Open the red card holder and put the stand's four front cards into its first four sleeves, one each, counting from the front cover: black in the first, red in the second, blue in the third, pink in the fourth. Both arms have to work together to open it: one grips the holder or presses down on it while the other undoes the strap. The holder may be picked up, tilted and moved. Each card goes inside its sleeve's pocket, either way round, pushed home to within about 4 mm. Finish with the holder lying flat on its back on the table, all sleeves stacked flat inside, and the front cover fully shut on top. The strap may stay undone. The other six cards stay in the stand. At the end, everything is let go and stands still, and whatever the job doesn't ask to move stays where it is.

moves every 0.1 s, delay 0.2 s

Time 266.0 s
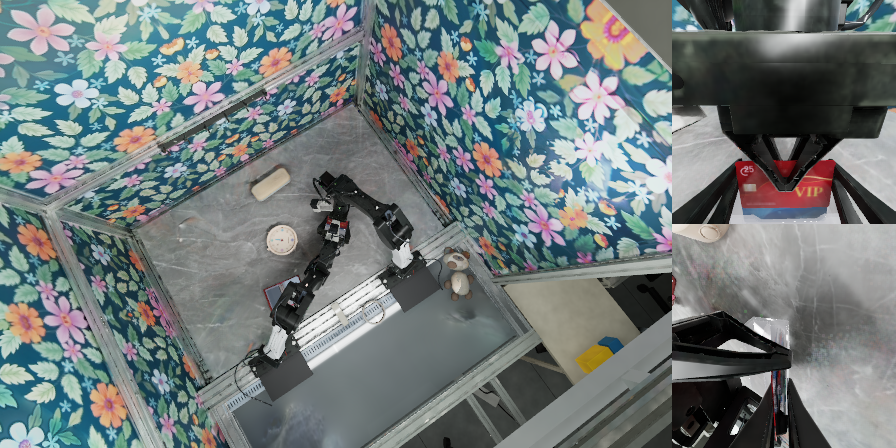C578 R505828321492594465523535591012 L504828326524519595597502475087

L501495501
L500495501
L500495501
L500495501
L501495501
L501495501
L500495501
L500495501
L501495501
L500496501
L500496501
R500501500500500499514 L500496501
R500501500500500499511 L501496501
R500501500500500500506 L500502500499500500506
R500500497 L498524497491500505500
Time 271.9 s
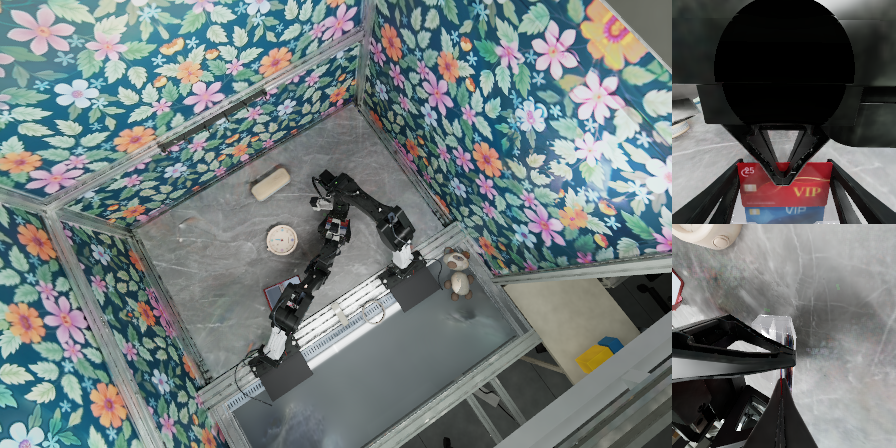C578 R505823322493594468524533591001 L504825327524517596597502475085

hold
hold
hold
L500498500
L500498500
hold
L500498500
L500498500
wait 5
L500498501501500499514
L500498501501500499510
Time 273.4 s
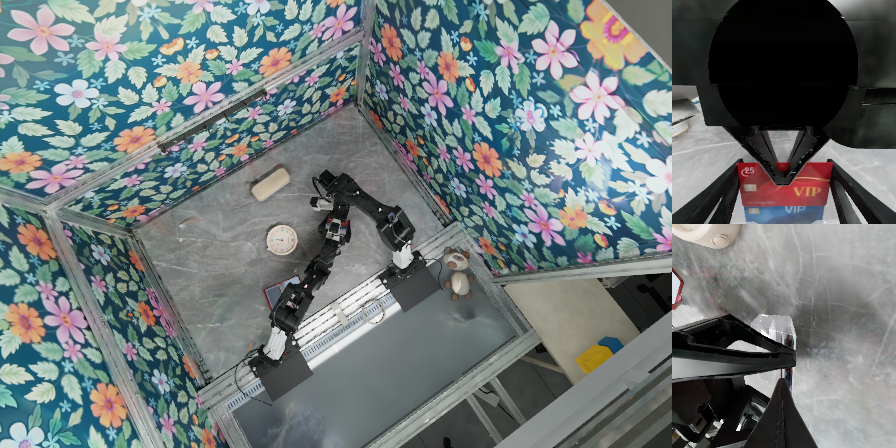C578 R505823322492594468524533591000 L505825327524517595597502475085

L500499500500500499507
R501499502 L499505499
R501499502 L499508498497500501500
R501500502 L499508498
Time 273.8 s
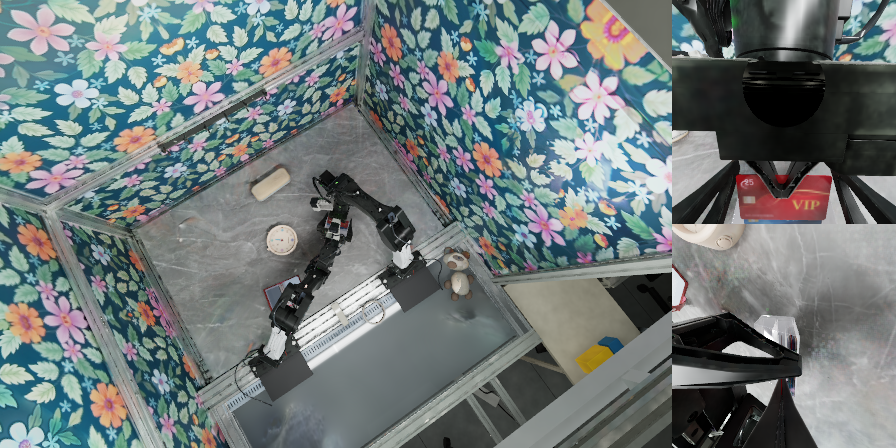C578 R505823321492594466525535590000 L505822327525514596597501475094

R501500503 L500508498497500501500
R500500503 L499508498
R500500503 L495506484
R501500503 L491504470
R500500503 L491501472
R501494504 L492487470
R501488504 L492478469505499497500
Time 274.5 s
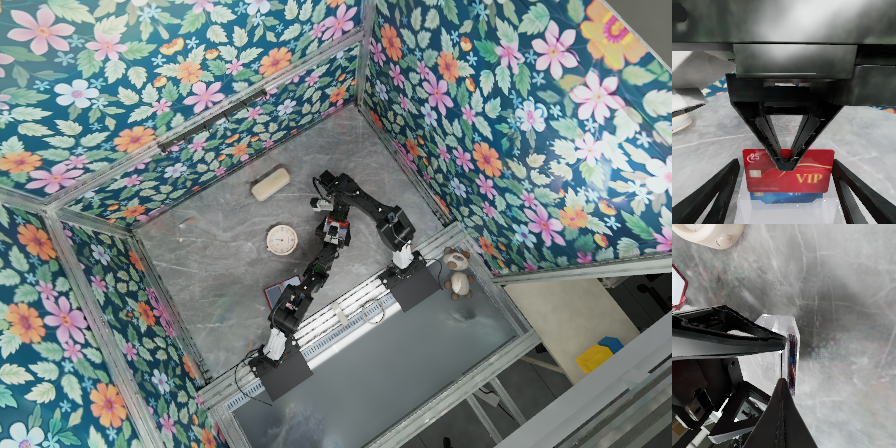C578 R505823321492594466525535590000 L503827322524520595597502475095

R500485505 L489479464504499497500
R500479503 L482482465502503500500
R502475501 L475485468499506502500
R503472499 L470489468497510504500
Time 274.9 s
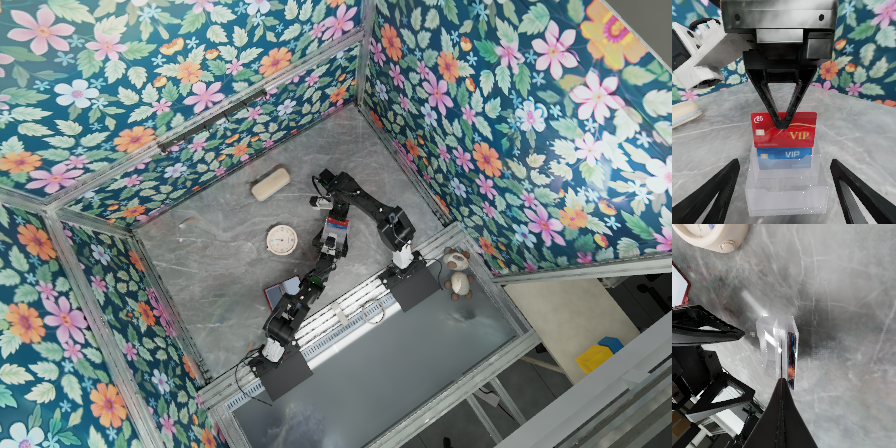C578 R504820322492594467525534591001 L500825311526521594596503473095

R497481489496502502500 L469493469495513506500
R491490479493505504500 L471500467492515508500
R484496470490508507500 L475508464490517510500
R479499465488510510500 L476512461489518510500
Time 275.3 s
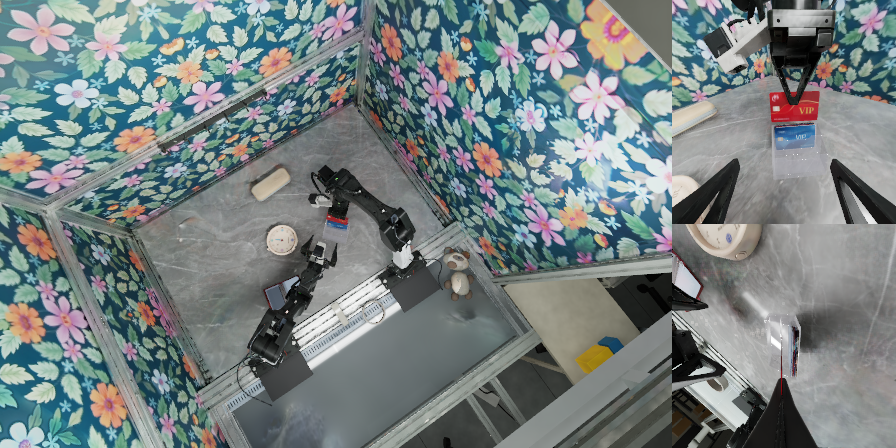C578 R504814322492594467525534591001 L489819302531523592594504467095

R474500465488511512500 L476515460488518511500
R471499467488512513500 L476517459487519511500
R469499469488512514500 L477517458486519511500
R468498469488512515500 L477519456485520511500
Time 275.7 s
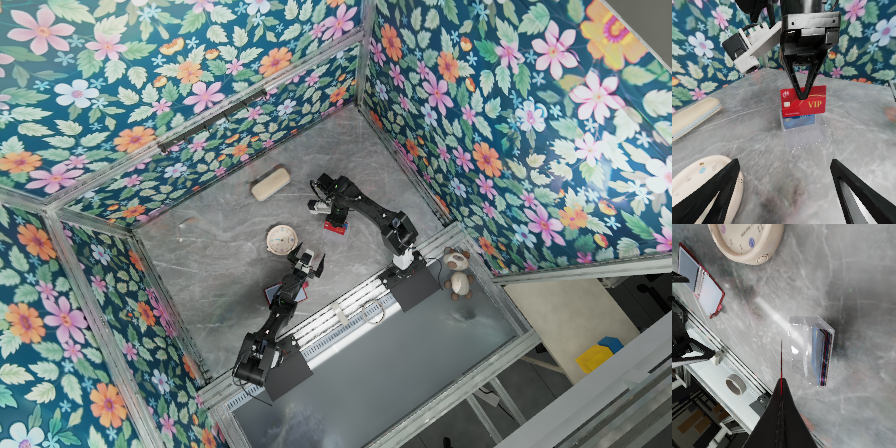C578 R501815312485590459531544585001 L479817293540531586589508456095

R467498469488513515500 L478522453484520511500
R466497470489513515500 L478525451483521511500
R465496470489513516500 L479525450483521510500
R465495471488513516500 L480522451483521509500
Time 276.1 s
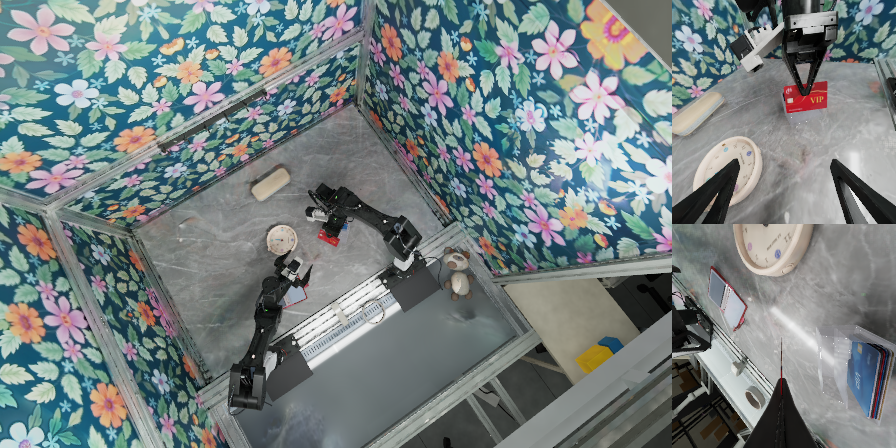C578 R495816303474584452536554576001 L467815283546541579582513445095

R465494472488513517500 L481514453484522508500
R464493472488512517500 L481509453485522507500
R464493472488512517500 L481509451485522506500
R463491473488512518500 L483510447485522505500
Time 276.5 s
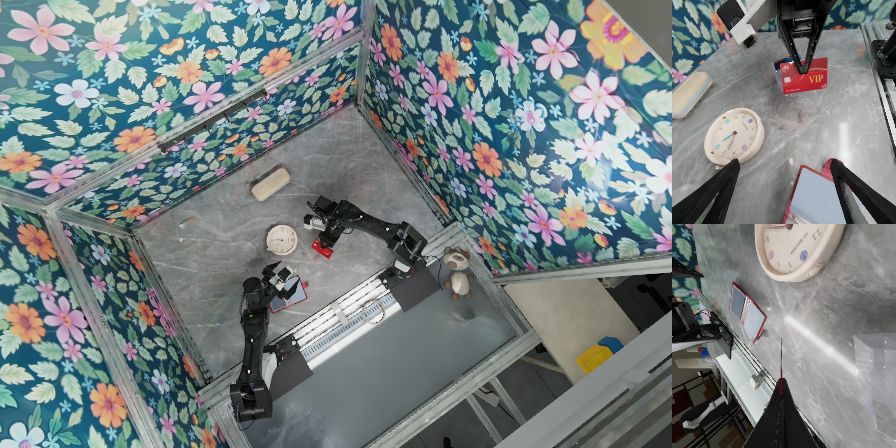C578 R489818293462577448540564566001 L456819273550556566573514433095

R463490473488512518500 L484510446484522504500
R462488474488512518500 L485509445484522503500
R462486474488512519500 L486506445484522502500
R461484475488512520500 L486504445485522501500
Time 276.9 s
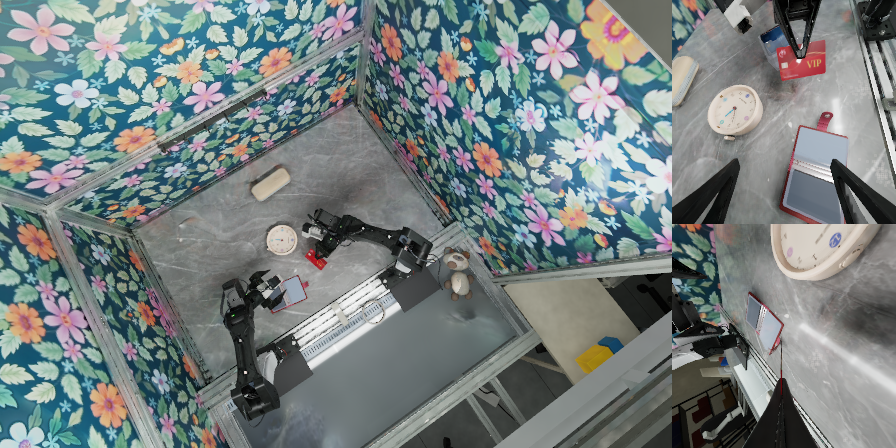C578 R484820283450568446542573554001 L445819263551568553562514423095

R462483475488512520500 L486503446485522501500
R459480473488513522500 L500508458487517499500
R456479471488514523500 L515513471489513497500
R461480479491513521500 L523512480491509495500
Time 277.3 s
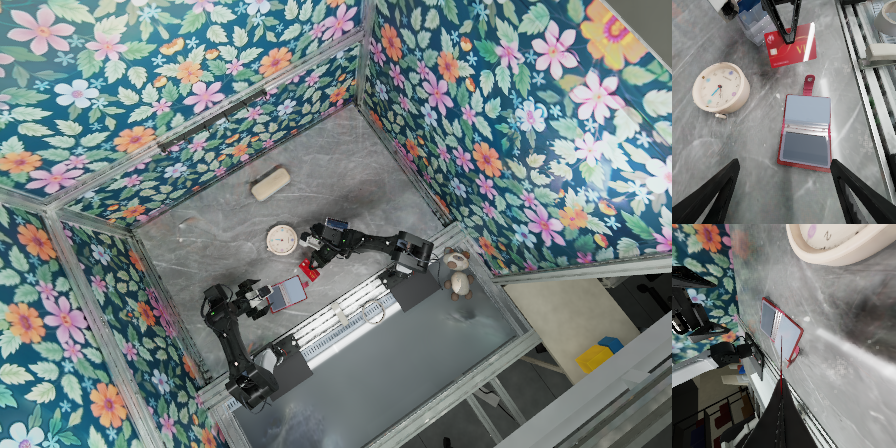C578 R477822273439557445541582540001 L435820252552576539549511414095

R460481480490515521500 L520510484492505494500
R459481479489517521500 L513507486493502494500
R465481481491514520500 L510505488493501494500
R465479480490515521500 L510504488493501494500
